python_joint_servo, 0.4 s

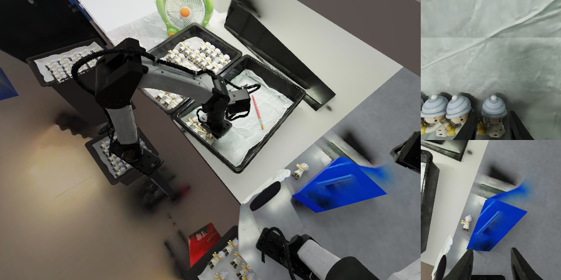R joints -13 77 99 -85 -7 -11, 272 -352 314, 46 1 -89, 0 -100 -1, 43. L joints -45 102 66 -54 0 -34, 222 94 45, 1 0 -100, -19 -98 0, 37. Camera -84 -76 715, 37 23 -90, 53 -85 0
right.servo_j([-0.231, 1.345, 1.736, -1.490, -0.119, -0.198])
right.gripper.move(0.043)
left.servo_j([-0.777, 1.783, 1.155, -0.939, 0.000, -0.587])
left.gripper.move(0.037)

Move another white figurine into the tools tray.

right.gripper.move(0.042)
left.servo_j([-0.776, 1.809, 1.149, -0.922, 0.006, -0.581])
